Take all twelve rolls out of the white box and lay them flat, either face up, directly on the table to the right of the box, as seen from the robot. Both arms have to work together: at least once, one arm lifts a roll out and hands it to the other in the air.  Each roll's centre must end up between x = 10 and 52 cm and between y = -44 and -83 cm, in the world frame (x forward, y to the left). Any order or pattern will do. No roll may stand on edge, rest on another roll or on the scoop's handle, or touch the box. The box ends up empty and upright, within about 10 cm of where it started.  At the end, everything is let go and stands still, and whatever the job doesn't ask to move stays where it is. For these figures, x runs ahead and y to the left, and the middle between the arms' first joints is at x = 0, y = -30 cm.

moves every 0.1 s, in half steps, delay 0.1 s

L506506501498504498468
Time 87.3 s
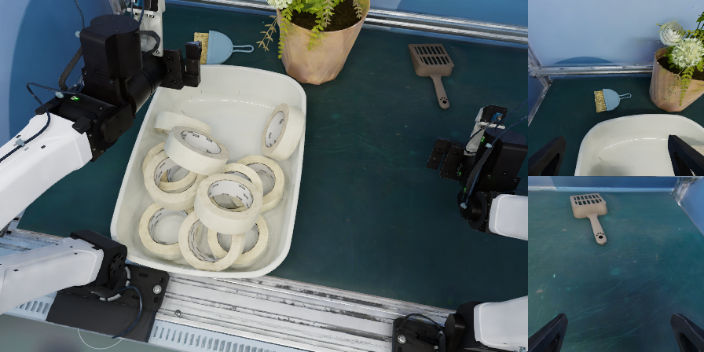C561 R603669360529553580595494469093 L461621384520532593598498480094

L513512502493506497468
L527528503484514491483
L540542505475522486500
L549548503468528480500
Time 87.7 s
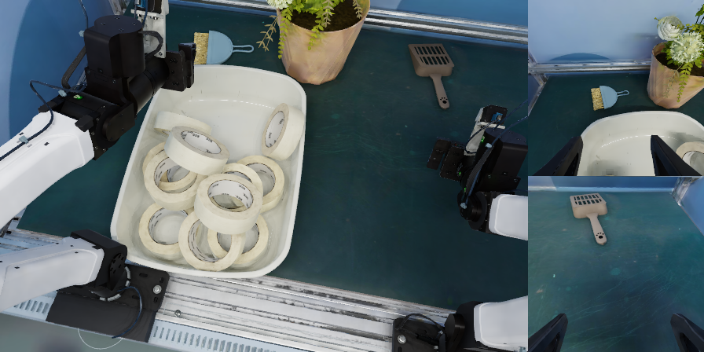C561 R603669360529553580595494469093 L463625384523536590597496477063

L555544500465530476500
L558532495466532472500
L560528493465532468500
L557526487463530466500
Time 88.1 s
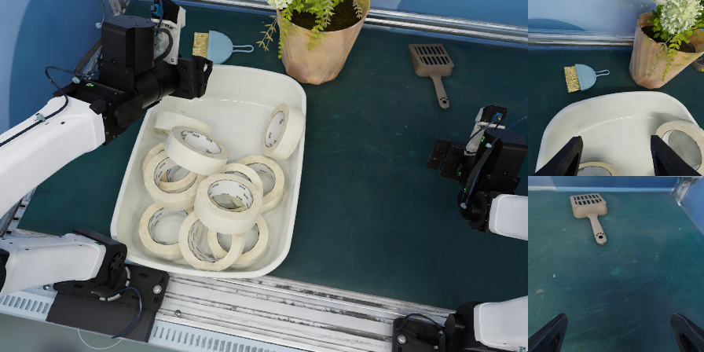C561 R603669360529553580595494469093 L471637384540551576592480466063

L556524485461528467500
L553520480461526467500
L551516478459526465500
L546514477459524465500
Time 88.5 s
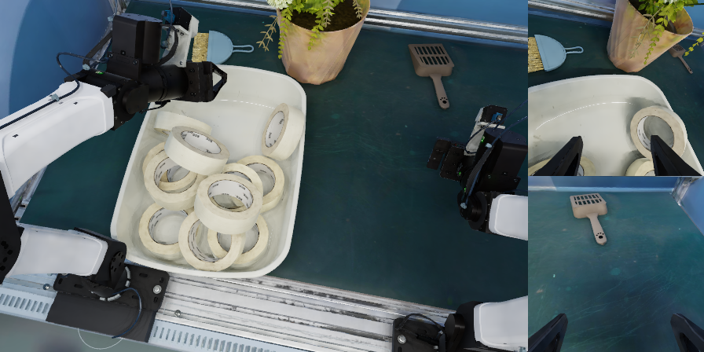C561 R603669360529553580595494469093 L478644381555559559583460462063

L544512475457524465500
L542508474456522464500
L539504472456522464500
L535500471456520464500
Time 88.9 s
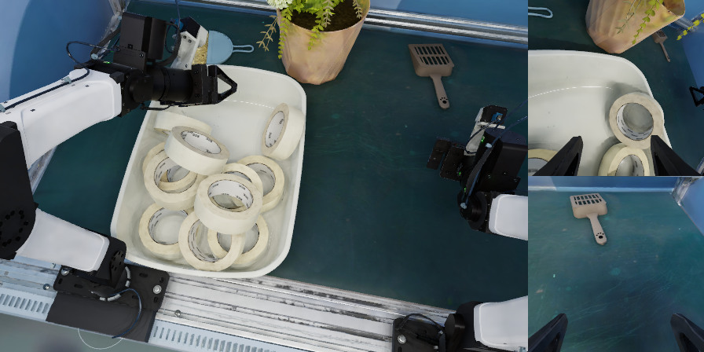C561 R603669360529553580595494469093 L483649378567561542574442466063

L535496471456520464500
L533490471454518462500
L532488474454518462500
L532488478463514468500
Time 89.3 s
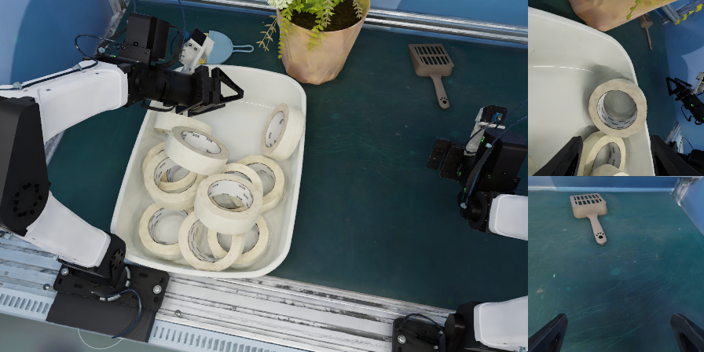C561 R603669360529553580595494469093 L488652374580556522560423477063

L531490482473510475500
L530488486480508481500
L529490492487508484500
L523490494491508487500
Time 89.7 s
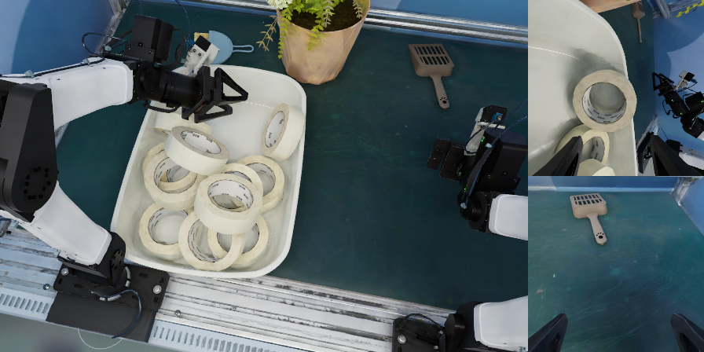C561 R603669360529553580595494469093 L490653372584552515554417485063

L524490497494506489500
L524490497496504491500
L526494497498504490500
L522498498497504493500
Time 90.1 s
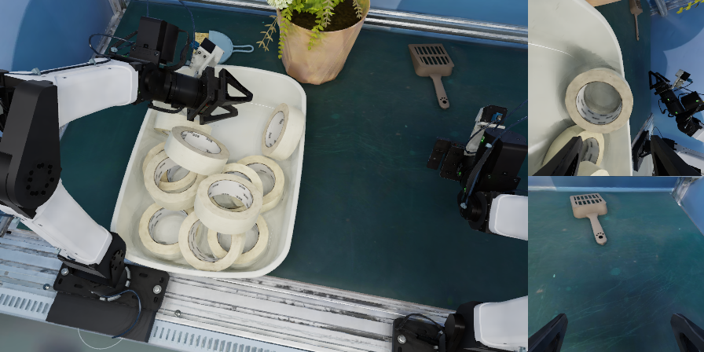C561 R603669360529553580595494469093 L493653372586550513552415486063

L514500497497504494500
L509502496495504495500
L507500495497504494500
L507500495497504494500
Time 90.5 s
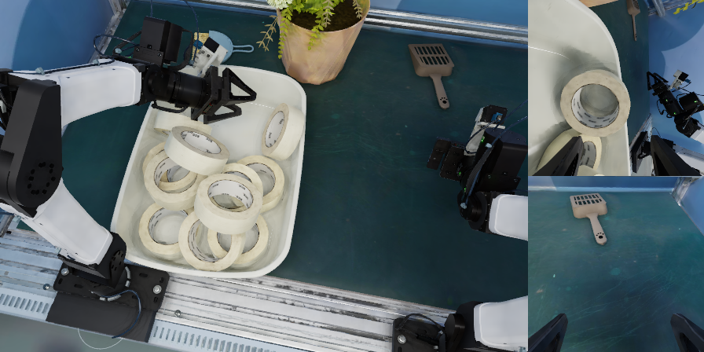C561 R603669360529553580595494469093 L494653372586549513551415486063

L507500495497504494500
L507500493495504497500
L507502493495504497500
L507502493495504497500
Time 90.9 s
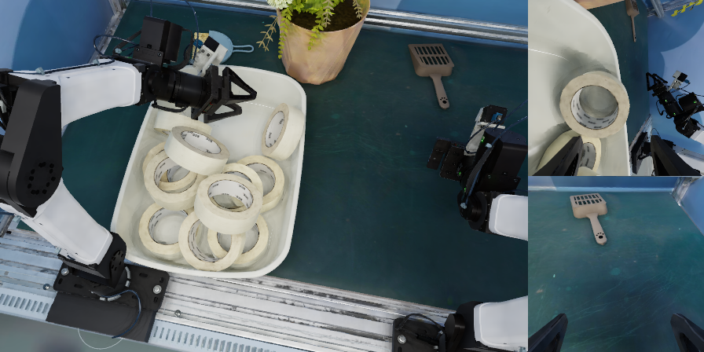C561 R603669360529553580595494469093 L495653372586549513550415486063

L507502493495504497500
L507502493495504497500
L506502491495504497500
L505500493495504497500
L503500493
L503500495
L503500495
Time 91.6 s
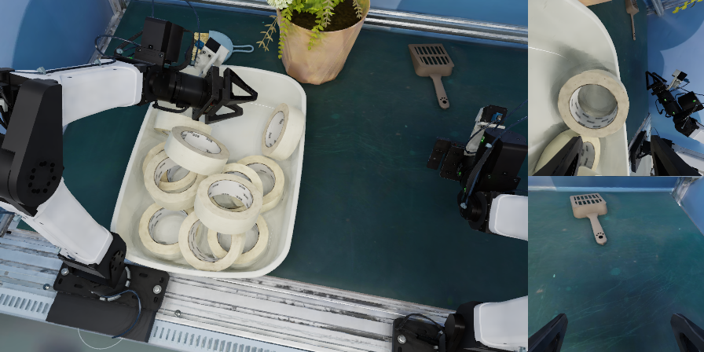C561 R603669360529553580595494469093 L495653372587548512550414486063

L501500496
L501500496
L501500496
L501500496
L501500496
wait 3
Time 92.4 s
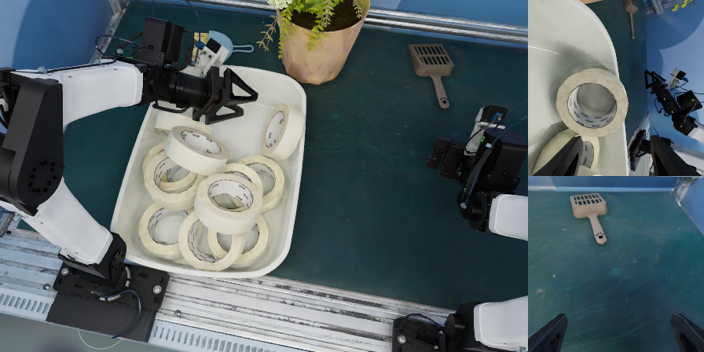C561 R603669360529553580595494469093 L495653371587548511549414487063

hold
hold
hold
hold
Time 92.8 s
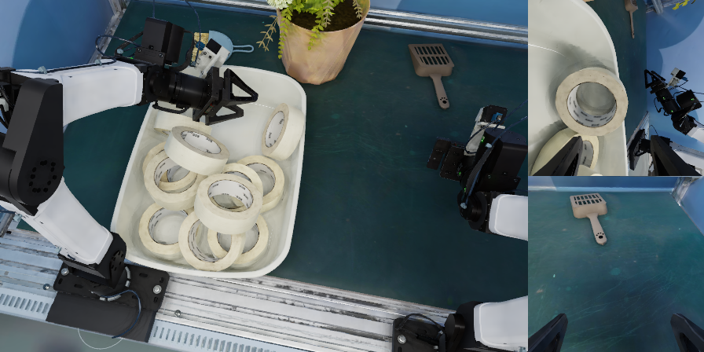C561 R603669360529553580595494469093 L495653371587548510549414487063

L506502501
L511504502
L523508504
L534510506
L542512508504500497500
L543514510506496499500
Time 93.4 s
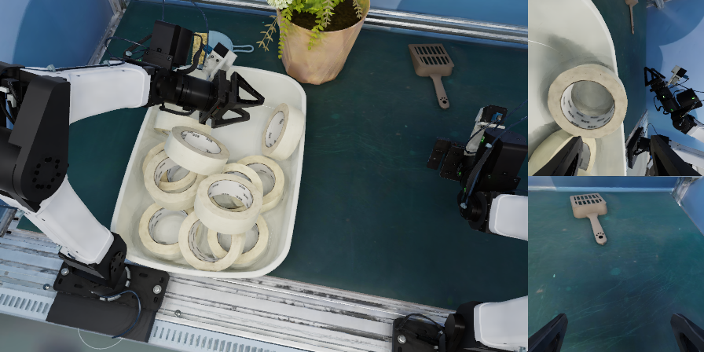C561 R603669360529553580595494469093 L500655369588547506548413488063

L541514513506494499500
L541514513506494499500
L541514514506492499500
L541516514506492499500
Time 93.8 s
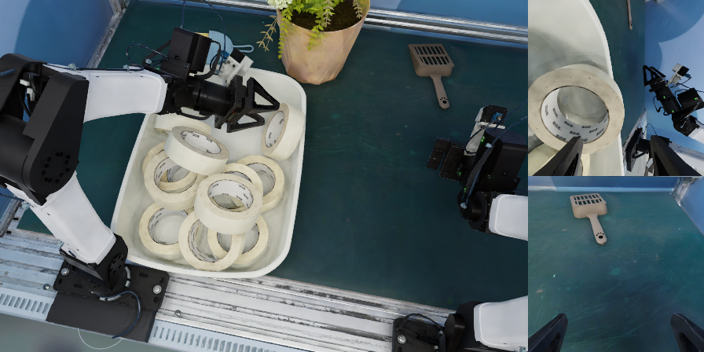C561 R603669360529553580595494469093 L507657368589546505546412488063

L539516515506492501500
L534514516506492501500
L526510517508490500500
L522506520508490500500
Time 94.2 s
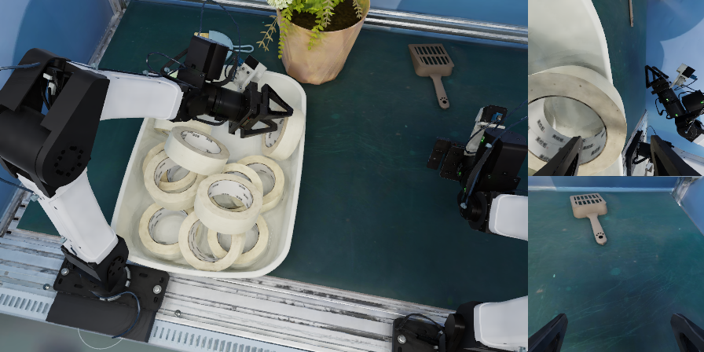C561 R603669360529553580595494469093 L513660368588546504547412488063

L520504519508492500500
L518508517508492500500
L518506517508492500500
L514502518508492498500
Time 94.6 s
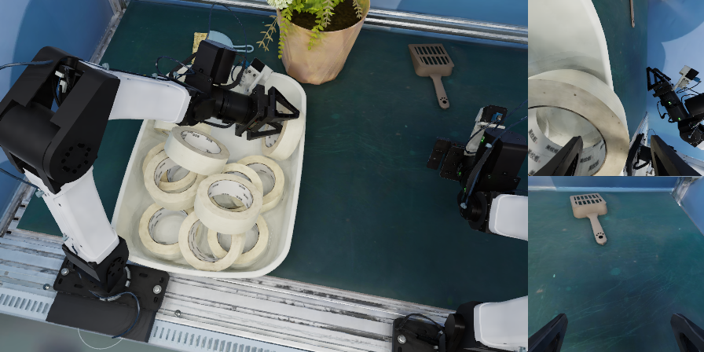C561 R603669360529553580595494469093 L516662368588547505547412488063

L513502516508492498500
L511502516508494500500
L509502515506494501500
L505500513506494501500
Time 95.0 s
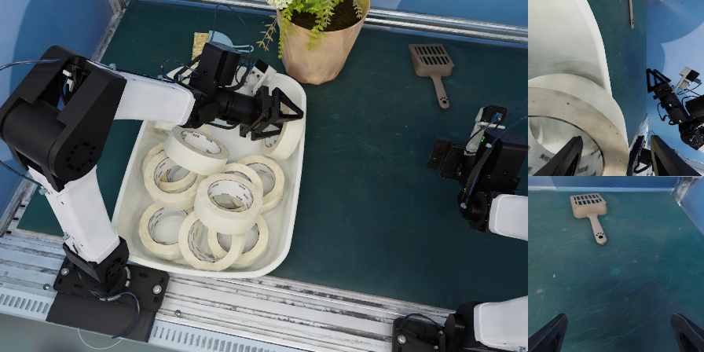C561 R603669360529553580595494469093 L518663368588546506547412488063

L503496516506494501500
L503496516508494500500
L503494516508494500500
L503496516508494500500
L503494516508494500500
L503494516508494498500
L503494516508494498500
L503494516508494498500
L503496514506494501500
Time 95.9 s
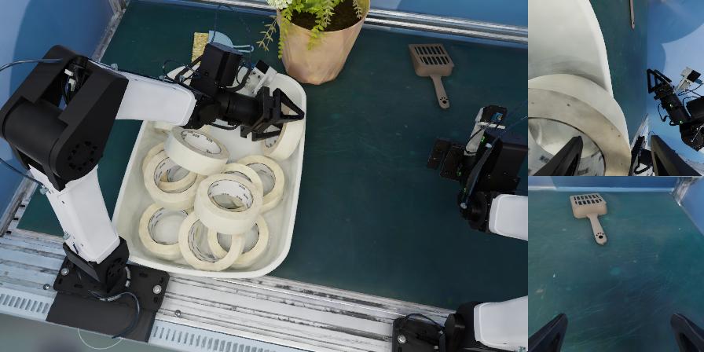C561 R603669360529553580595494469093 L518663368589546506546412488063

L503498514506494501500
L503498514506494501500
L503498514506494501500
L503498514506494501500
L503498514506494501500
L502498512506496501500
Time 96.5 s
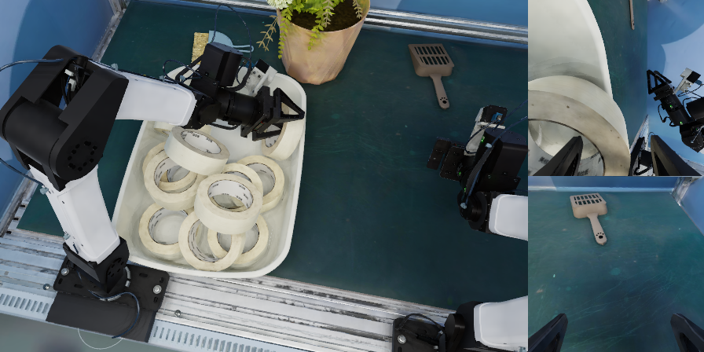C561 R603669360529553580595494469093 L518663369588546508547413488063

L500498508
L499498506
L501498504
L501498504
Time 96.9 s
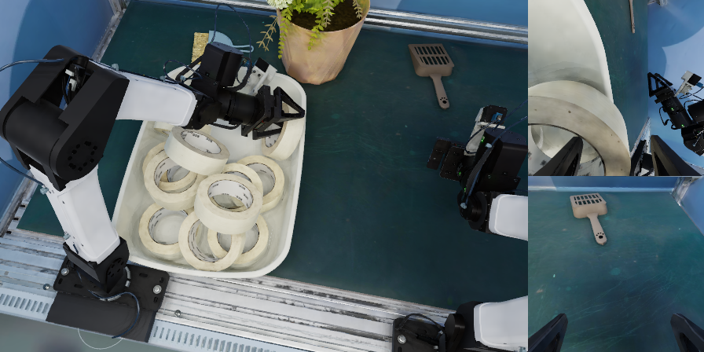C561 R603669360529553580595494469093 L518663369588547509547413487063

L501498504
L500498502
L500496502
L500496502
L500496502502500500460
L500496502502500500460
L500496502502500500460
L500496502502500500476
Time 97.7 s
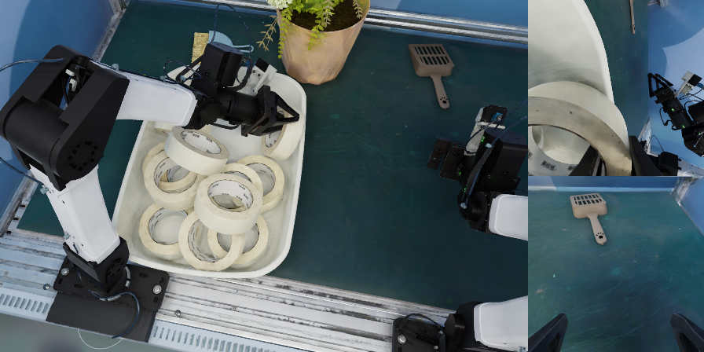C561 R603669360529553580595494469093 L518663370588547510548413487023

L500496500502500498479
L500494500502500498479
L502494500502500498479
L502496500
L500496500
L500496500
L502496500
L502496500
L500496500
L500494500
L500496500
L502496500
L500496500
L500494500
L502496500
L502496500
L502496500
L500494500
L500496500
L502496500
L500496500
L502496500
L502496500
L500496500
L500496500
L500496500
L502496500
L502496500
R496498501501498504460 L502486502
R493494503504498509460 L502478502
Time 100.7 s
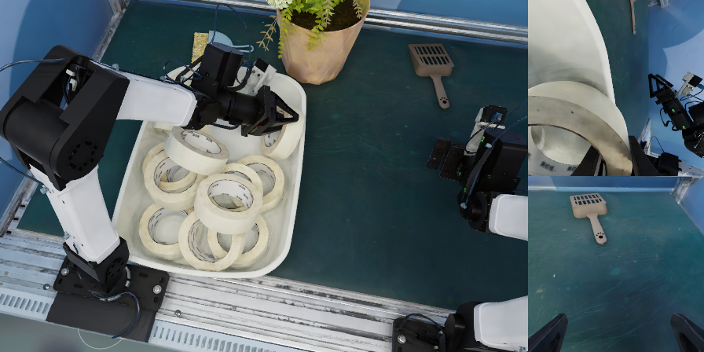C561 R603669360529553580595494469084 L518663370588547510548413488023

R481486506508494521476 L503454504
R469476508512492530500 L505430505
R461464509516490540500 L505402503
R455456511517488548500 L504376501505502493490
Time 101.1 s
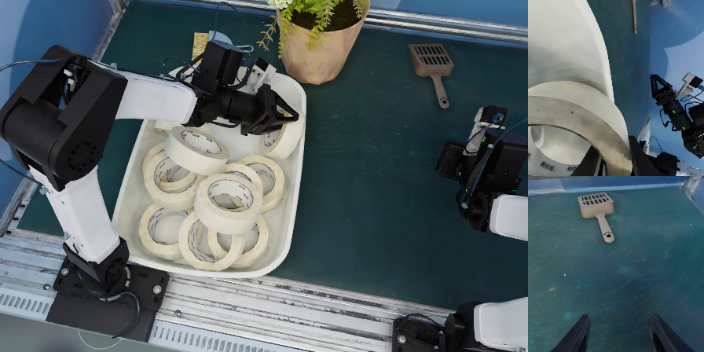C561 R600669360522553582596503472051 L518662370587548509549413489023

R465464509513490538500 L504394497505502493490
R465464507511490537500 L505402485500502490490
R463460507511488539500 L505408473495502487490
R467456508511490535500 L507410470495502485490
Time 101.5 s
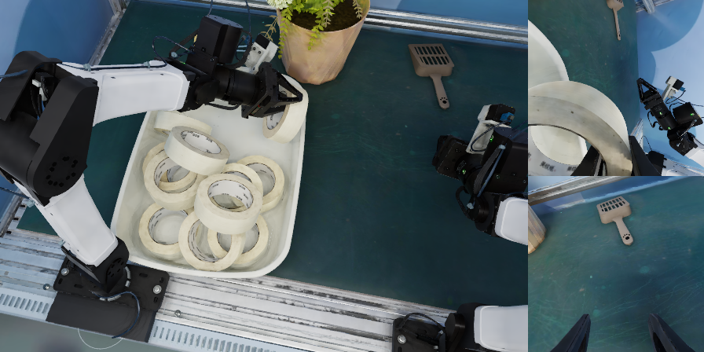C561 R594665360507552585594525477051 L519648370588546510547412489023

R467452508513490534500 L512390465497504476490
R465452507511488535500 L514380459496506470490
R464450505511488537500 L515376452496508466490
R464446501509486539500 L516376446495510462490
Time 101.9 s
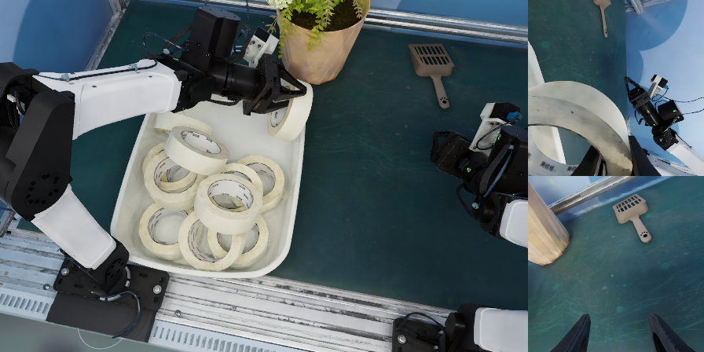C561 R590661360496550587590539482051 L520638366591539510540409491023

R461444499510486541500 L515380442494512460490
R463446499509486537500 L513394442493512465490
R456442494508484541500 L524398445492516461490
R451436491507482546500 L536398444492518459490
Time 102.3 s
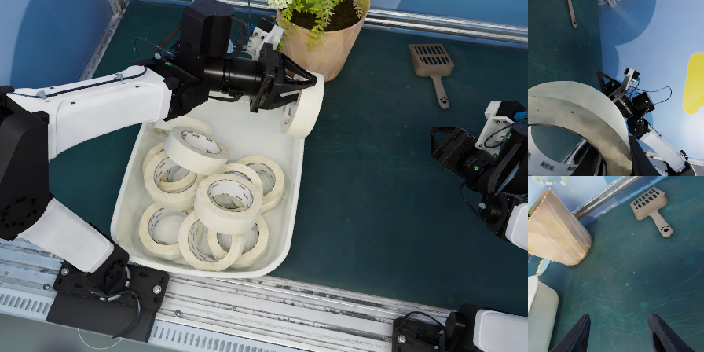C561 R584656359481545587581557488051 L524624359597524505524403495023

R448428483505478550500 L551406446491524455490
R445424480504476552500 L559412446491526453490
R444426474500474553500 L555428449489526455490
R443428468498472553500 L548442450489526461490
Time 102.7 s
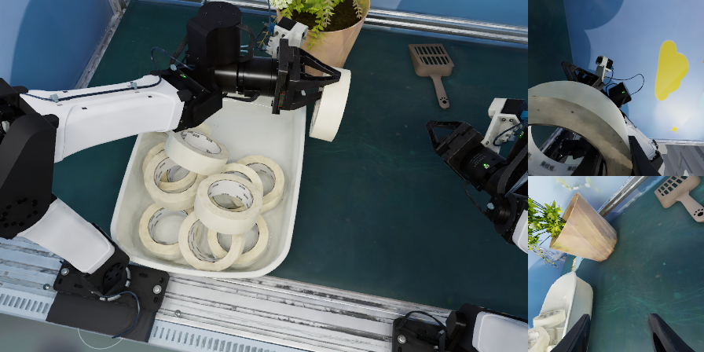C561 R578647356463537585566575495051 L535615351600505494505400501023

R444428462496472554500 L531446458492522467490
R445426458496470552500 L516446466497516472490
R446424453493468550500 L504452479502510479490
R447424449491466549500 L497462486503506485490
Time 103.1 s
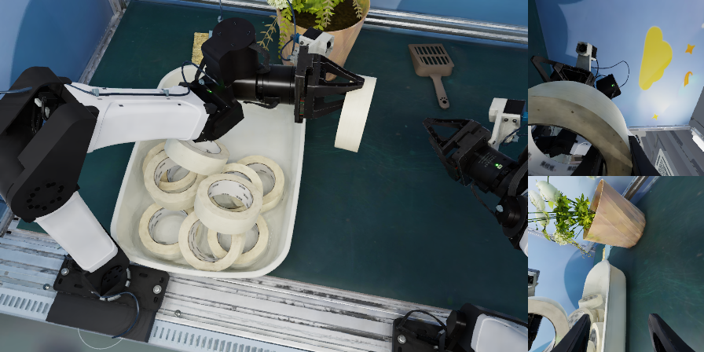C561 R571639350445528579545589499051 L540611346599493485494400507023

R449428449490466545500 L497474493504504489490
R454436450489470541500 L497482494503502493490
R461444457490474534500 L497486496503502495490
R474458468494480523500 L497488496
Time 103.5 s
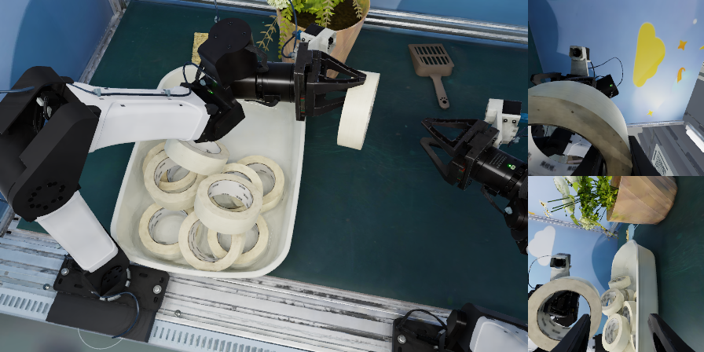C561 R564631343431519570526597499051 L540609345598490484491401506023

R475464478495484517500 L497488496
R474468483498486513500 L497488496
R475468484500488510500 L497488496
R475468486502490508500 L498488498
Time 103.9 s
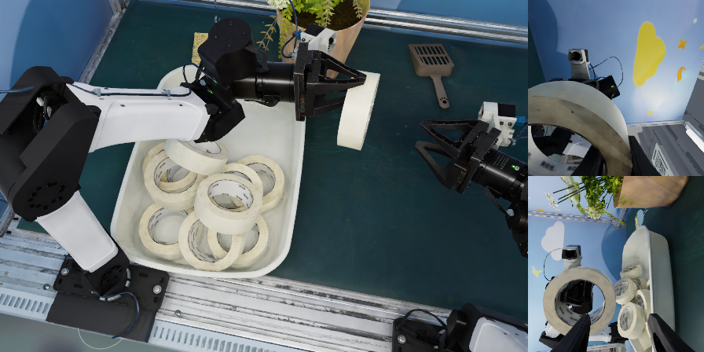C561 R562629341426517565518598496051 L540609345598490484491401506023

R475470488502490508500 L498490498
R477474494503492506500 L498492498
R477478496505494503500 L498492500
R479480498506494501500 L498492500
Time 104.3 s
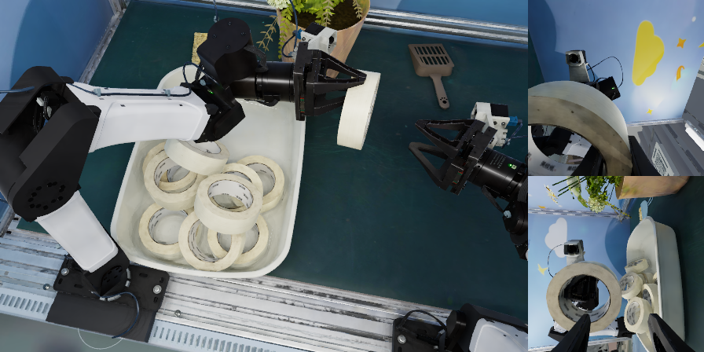C561 R559628339423515562515599494051 L540609345598489483490401506023

R488482500508498500500 L498492500
R494484501508500498500 L500492500
R498486502508500498500 L500492500
R498490500506500499500 L498492500
